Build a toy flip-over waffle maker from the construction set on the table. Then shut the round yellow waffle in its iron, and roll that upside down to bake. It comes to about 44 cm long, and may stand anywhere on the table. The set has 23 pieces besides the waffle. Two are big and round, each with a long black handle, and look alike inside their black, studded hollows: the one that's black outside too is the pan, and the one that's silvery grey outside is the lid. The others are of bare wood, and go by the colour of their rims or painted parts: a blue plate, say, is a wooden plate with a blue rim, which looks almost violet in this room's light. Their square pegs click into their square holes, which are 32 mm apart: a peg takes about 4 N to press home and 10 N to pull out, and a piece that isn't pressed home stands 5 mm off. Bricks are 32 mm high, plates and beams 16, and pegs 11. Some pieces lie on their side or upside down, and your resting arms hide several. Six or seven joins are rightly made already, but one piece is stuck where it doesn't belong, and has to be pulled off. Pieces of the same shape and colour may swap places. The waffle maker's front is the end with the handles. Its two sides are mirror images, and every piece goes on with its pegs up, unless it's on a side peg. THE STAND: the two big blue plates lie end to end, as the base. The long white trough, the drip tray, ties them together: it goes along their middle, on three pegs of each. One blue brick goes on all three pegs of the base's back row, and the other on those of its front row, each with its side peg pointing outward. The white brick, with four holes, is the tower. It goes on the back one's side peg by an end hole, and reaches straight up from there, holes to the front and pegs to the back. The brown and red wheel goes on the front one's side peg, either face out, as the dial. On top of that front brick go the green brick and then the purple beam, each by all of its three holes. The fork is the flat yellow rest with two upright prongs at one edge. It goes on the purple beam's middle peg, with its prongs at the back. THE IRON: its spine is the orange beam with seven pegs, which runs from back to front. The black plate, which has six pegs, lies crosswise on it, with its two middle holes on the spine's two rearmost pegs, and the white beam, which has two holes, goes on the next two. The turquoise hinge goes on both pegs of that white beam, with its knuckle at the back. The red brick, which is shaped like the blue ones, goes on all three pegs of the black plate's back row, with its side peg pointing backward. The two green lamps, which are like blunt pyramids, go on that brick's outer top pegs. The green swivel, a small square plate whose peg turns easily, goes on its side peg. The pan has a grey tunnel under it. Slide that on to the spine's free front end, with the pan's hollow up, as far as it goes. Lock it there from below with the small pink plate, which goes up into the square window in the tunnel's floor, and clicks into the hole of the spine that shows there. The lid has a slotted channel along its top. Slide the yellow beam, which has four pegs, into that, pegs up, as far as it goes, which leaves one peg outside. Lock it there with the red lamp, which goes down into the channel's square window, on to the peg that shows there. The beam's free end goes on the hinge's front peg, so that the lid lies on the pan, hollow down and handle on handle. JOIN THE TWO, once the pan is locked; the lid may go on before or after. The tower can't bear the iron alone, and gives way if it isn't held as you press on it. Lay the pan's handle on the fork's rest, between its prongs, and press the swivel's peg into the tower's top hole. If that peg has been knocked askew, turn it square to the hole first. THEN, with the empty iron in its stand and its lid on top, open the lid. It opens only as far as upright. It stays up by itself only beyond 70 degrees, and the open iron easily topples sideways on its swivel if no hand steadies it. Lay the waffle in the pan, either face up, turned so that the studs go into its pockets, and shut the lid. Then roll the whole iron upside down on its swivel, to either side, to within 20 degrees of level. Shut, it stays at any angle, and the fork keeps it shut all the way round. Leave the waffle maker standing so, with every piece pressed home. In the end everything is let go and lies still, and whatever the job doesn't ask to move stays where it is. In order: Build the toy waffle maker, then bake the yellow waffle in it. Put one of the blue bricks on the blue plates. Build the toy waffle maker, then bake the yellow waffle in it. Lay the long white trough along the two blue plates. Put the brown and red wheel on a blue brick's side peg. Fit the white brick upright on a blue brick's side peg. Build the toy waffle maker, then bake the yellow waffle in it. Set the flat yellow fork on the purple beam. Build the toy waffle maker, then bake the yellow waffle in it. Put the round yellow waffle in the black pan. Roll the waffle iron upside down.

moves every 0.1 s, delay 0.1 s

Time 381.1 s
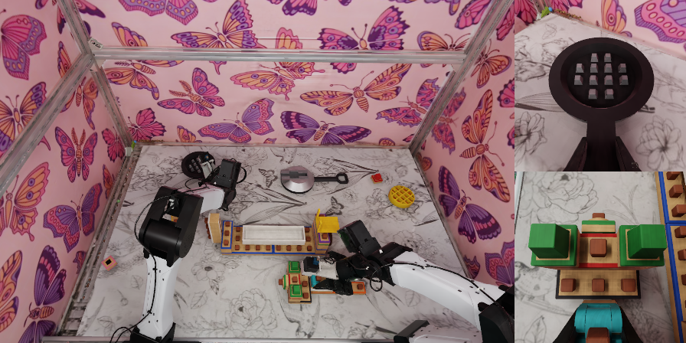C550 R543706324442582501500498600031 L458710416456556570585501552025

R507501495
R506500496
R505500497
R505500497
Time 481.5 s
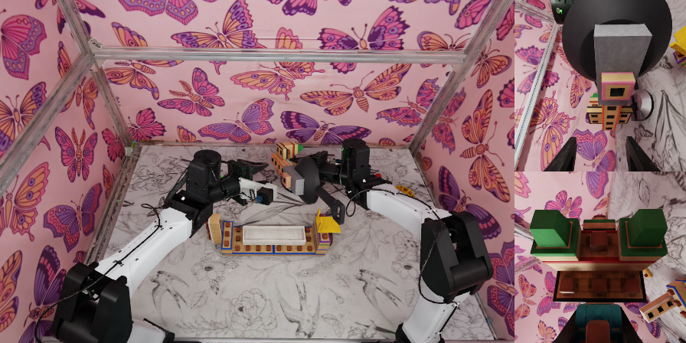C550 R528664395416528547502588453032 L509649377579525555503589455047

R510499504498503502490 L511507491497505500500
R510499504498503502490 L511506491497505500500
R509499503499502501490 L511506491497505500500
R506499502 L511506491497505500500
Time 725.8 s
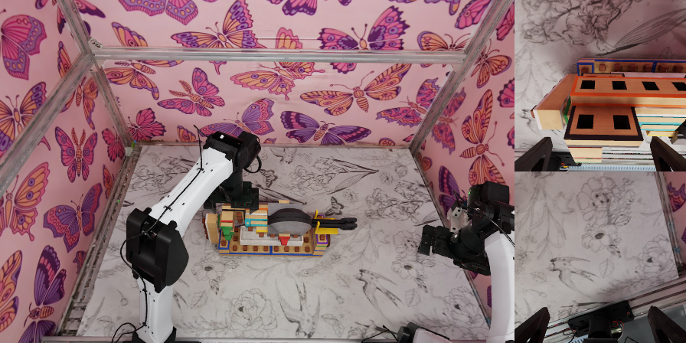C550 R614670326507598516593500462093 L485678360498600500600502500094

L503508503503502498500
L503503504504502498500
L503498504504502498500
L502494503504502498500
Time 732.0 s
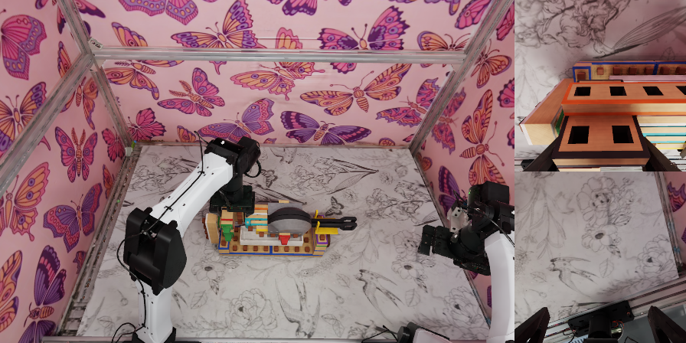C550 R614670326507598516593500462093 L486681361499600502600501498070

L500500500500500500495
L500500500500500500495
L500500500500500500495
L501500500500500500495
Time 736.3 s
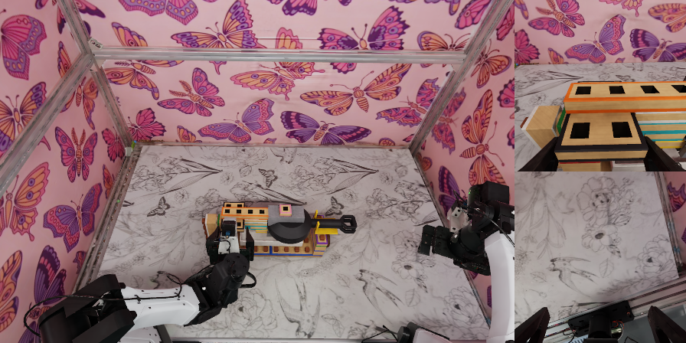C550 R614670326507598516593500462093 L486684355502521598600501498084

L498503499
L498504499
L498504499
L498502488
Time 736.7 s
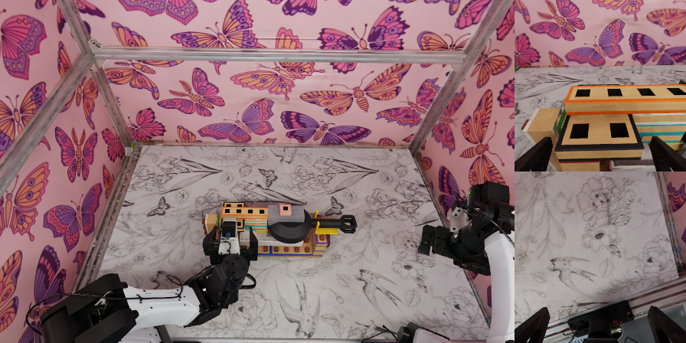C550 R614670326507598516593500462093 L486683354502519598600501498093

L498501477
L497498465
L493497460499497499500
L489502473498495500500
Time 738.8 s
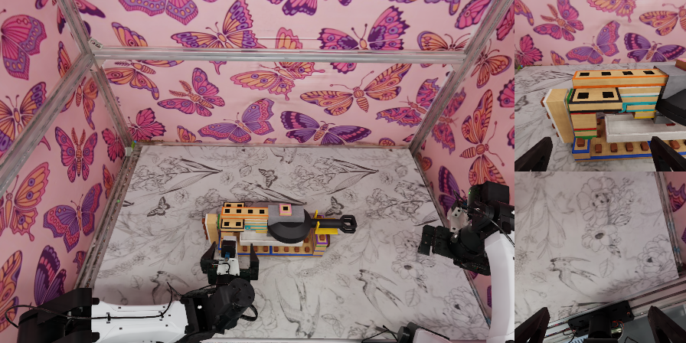C550 R614670326507598516593500462093 L487681341503519598600502496093

L496503501
L496503500
L496503500
L496503501
L495503501
L496503501
L496503501
L496502495
L496501489
L495499483
L495497480
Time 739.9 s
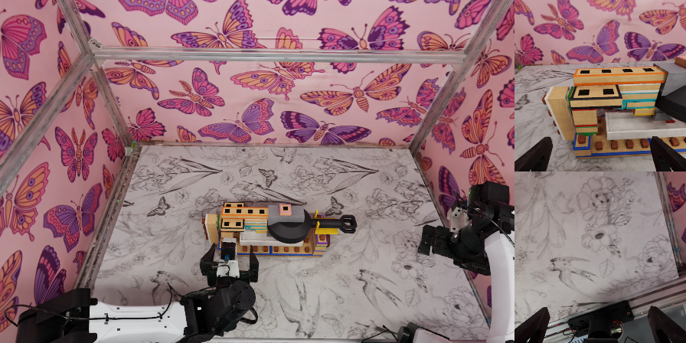C550 R614670326507598516593500462093 L486682339504519598600502496093

L494496484499496499500
L493497488499495499500
L493491490500495500500
L494485490500496500500
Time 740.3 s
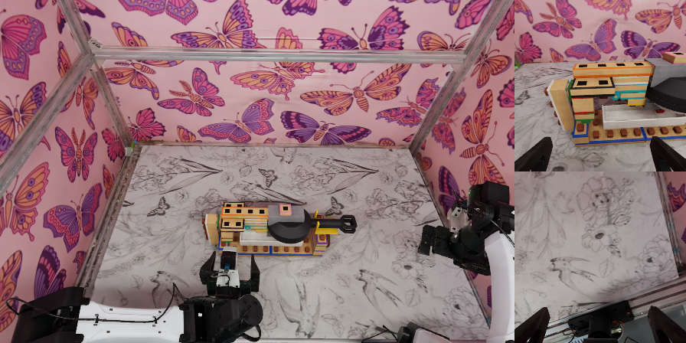C550 R614670326507598516593500462093 L487681334505520598600501495093

L497464493501496500500
L497448497501496500500
L482447510495492506500
L467457521490489513500
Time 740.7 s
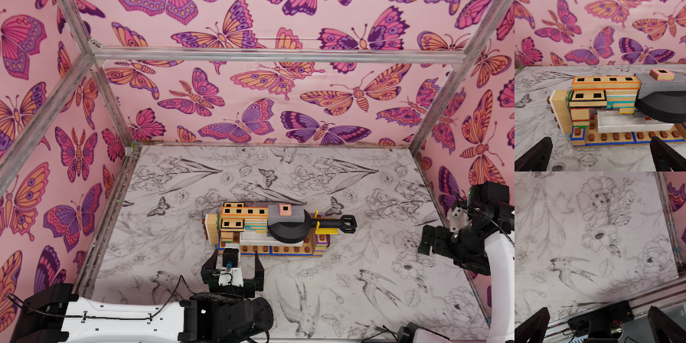C550 R614670326507598516593500462093 L490669332504520598600498496093

L448482529481485520500
L440503529473486523500
L437517522467488522500
L438523515463490519500
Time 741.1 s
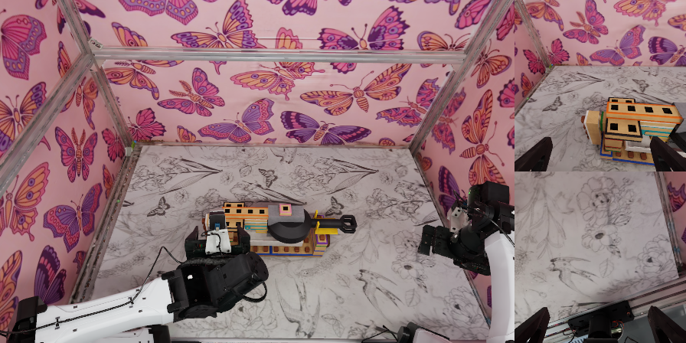C550 R614670326507598516593500462094 L475659342483533593598510515093

L441525505462492514500
L442525498461493509500
L445524489462494503500
L448523483463493498500
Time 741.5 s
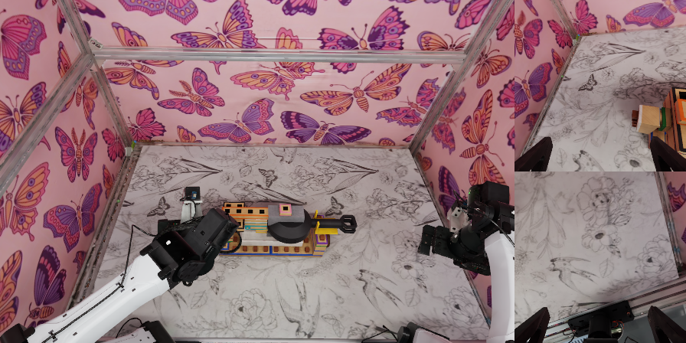C550 R614670326507598516593500462093 L454664347464557573593528524093

L454521476465494493500
L458520472467494489500
L464516467470495484500
L470514465473495480500
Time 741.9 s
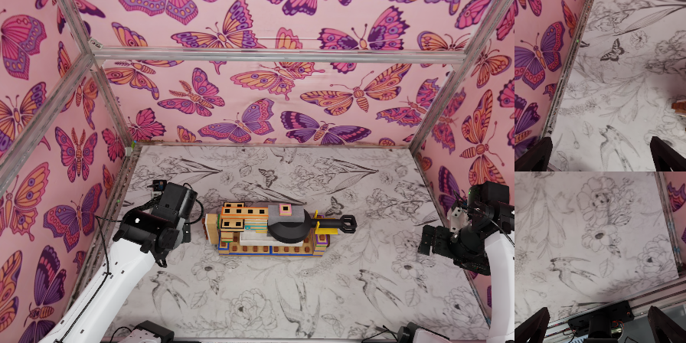C550 R614670326507598516593500462093 L436669343459578547591531528093

L478510463477495477500
L484507463481495474500
L492504466486496474500
L498501470490496476500
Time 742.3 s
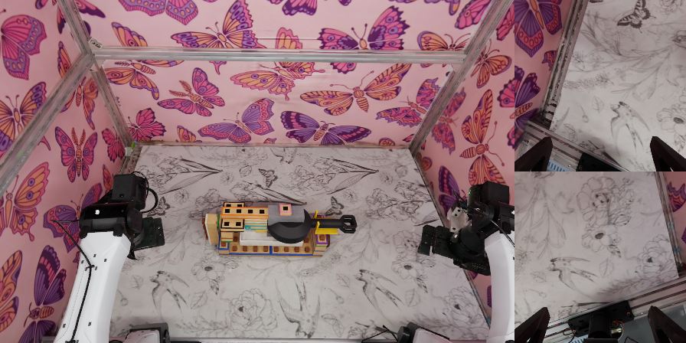C550 R614670326507598516593500462094 L424672334472592527592519534093

L505500477493498480500
L508498482495499483500
L509498488497500487500
L509498491498500491500
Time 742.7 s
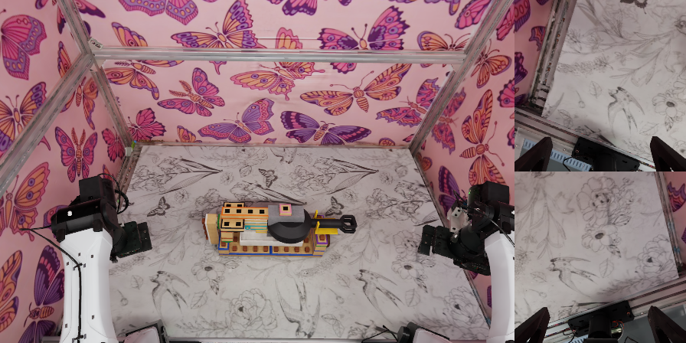C550 R614670326507598516593500462093 L421672329486597521593506537093

L508498493498500493500
L507498494498499495500
L506497493498498496500
L505497493498498496500
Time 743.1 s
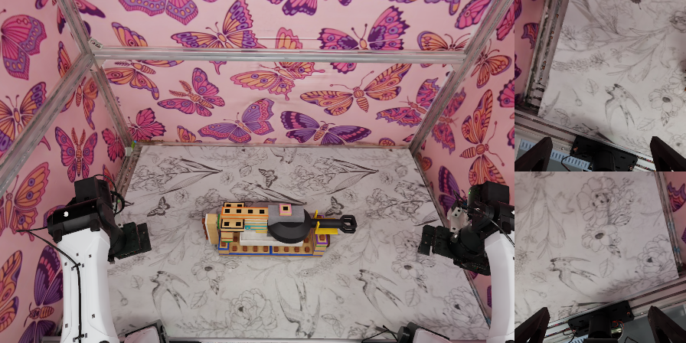C550 R614670326507598516593500462094 L422672328489597521593503535093

L505497494498497496500
L505497494498497496500
L505497494498497496500
L504497494498497496500
L504497494498497496500
L504498495498498497500
L503499495498498497500
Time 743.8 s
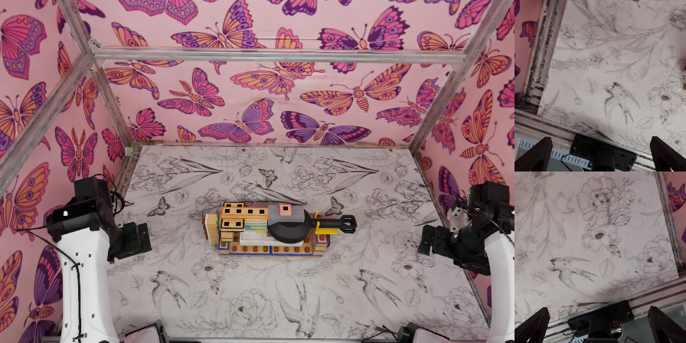C550 R614670326507598516593500462094 L423672328490597520594502535093

L503499496499498497500
L503498496499497497500
L502498496499497497500
L502498496499497498500
L502498496499497498500
L502498496499498498500
L502498496499498498500
L502498496499498498500
L502499496499497498500
L502498496499497498500
L502498497499498498500
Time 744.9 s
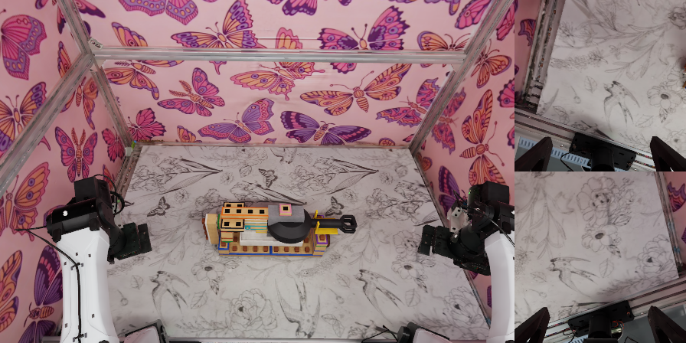C550 R614670326507598516593500462094 L423672327491598519594502535093

L501498497499498498500
L501499497499498498500
L501500497499498498500
L502500498499498498500
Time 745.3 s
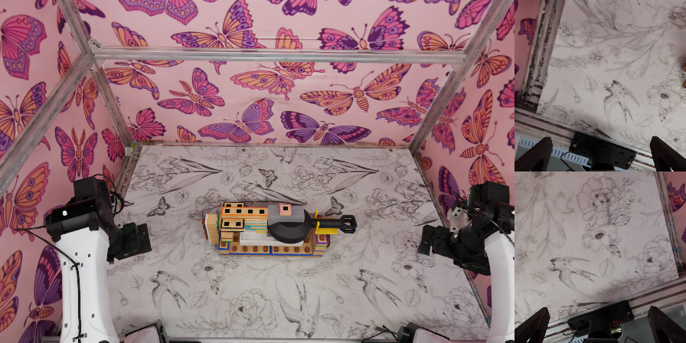C550 R614670326507598516593500462094 L423671327491598519594502535093

L502500498499498498500
L502500498
L502499498
L502499498
L501499498
L501499498
L501499498
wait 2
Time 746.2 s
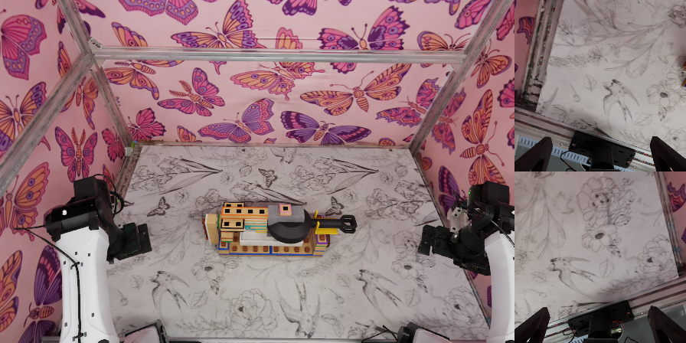C550 R614670326507598516593500462094 L423671327492598519594501535093

hold
hold
hold
hold
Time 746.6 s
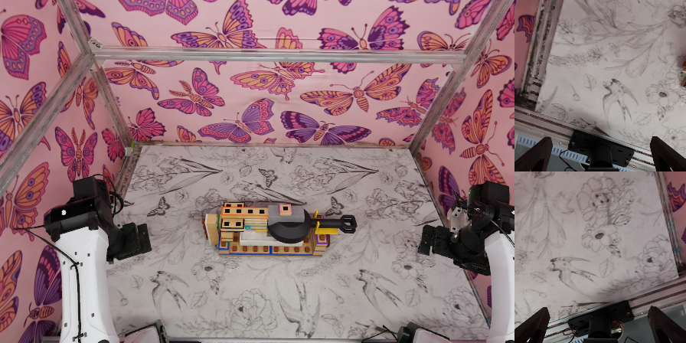C550 R614670326507598516593500462094 L423671327492598518593501536093

done
